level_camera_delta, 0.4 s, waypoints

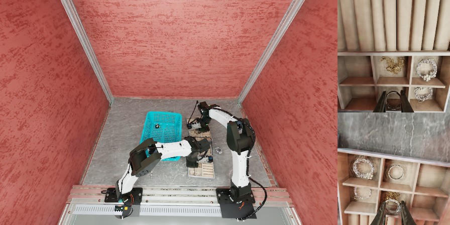R 220 846 518, -17 98 -1, -20 -2 98, 23. L 152 848 290, 19 98 0, -10 1 -100, 21. Camera 880, 0 77 63, 100 0 0

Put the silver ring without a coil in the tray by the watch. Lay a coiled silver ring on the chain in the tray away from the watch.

R500506500499500500515 L500503500499500500515
